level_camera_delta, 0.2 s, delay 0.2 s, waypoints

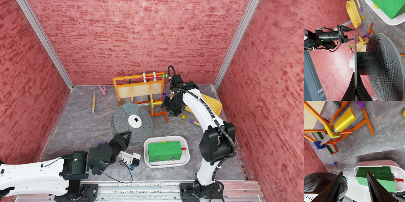R 72 684 480, -38 91 13, 86 41 -30, 53. L -100 606 310, 50 25 83, -49 87 3, 3. Camera 883, 0 77 63, 100 0 0

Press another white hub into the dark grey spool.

R640540500504468464501 L486526504498495513497
